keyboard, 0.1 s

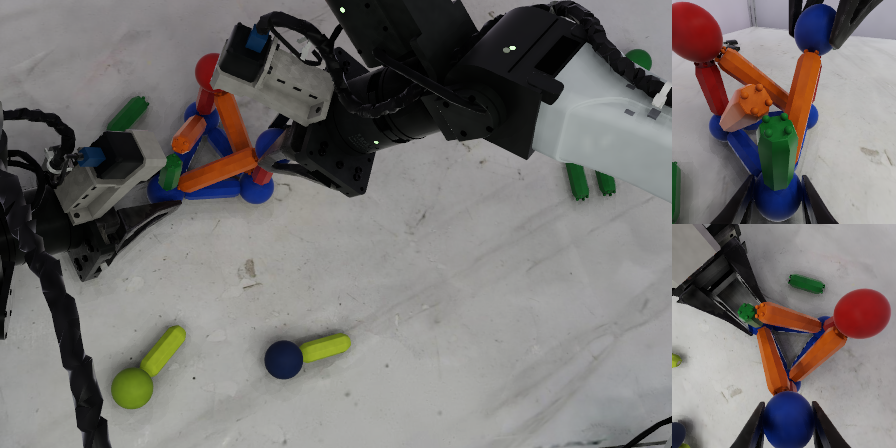R 127 623 325, -47 88 12, 24 0 97, 33. L 37 704 307, 85 25 47, 48 0 -88, 33. Camera 728, 25 89 37, 96 -27 0

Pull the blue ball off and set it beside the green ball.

R> d2 r3 x33 L> x33
